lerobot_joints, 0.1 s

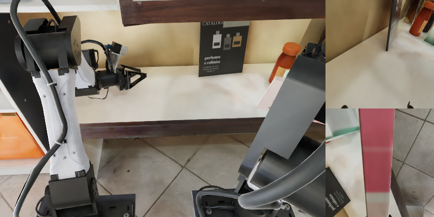R joints -40 62 67 -73 -7 74, 188 -310 216, 37 -14 -92, -84 36 -40, 11. L joints 6 130 61 40 74 9, 458 68 65, 35 -93 -13, -87 -38 32, 52. Camera -176 14 550, 69 -3 -72, -5 -100 -1
{"right_j1.pos": -40.1, "right_j2.pos": 62.1, "right_j3.pos": 66.5, "right_j4.pos": -72.6, "right_j5.pos": -7.0, "right_j6.pos": 74.5, "right_grip.pos": 12, "left_j1.pos": 6.4, "left_j2.pos": 129.7, "left_j3.pos": 61.0, "left_j4.pos": 40.2, "left_j5.pos": 73.8, "left_j6.pos": 8.7, "left_grip.pos": 57}

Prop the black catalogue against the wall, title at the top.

{"right_j1.pos": -40.1, "right_j2.pos": 62.1, "right_j3.pos": 66.5, "right_j4.pos": -72.6, "right_j5.pos": -7.0, "right_j6.pos": 74.5, "right_grip.pos": 0, "left_j1.pos": 9.7, "left_j2.pos": 117.2, "left_j3.pos": 49.9, "left_j4.pos": 32.9, "left_j5.pos": 68.4, "left_j6.pos": 20.3, "left_grip.pos": 58}
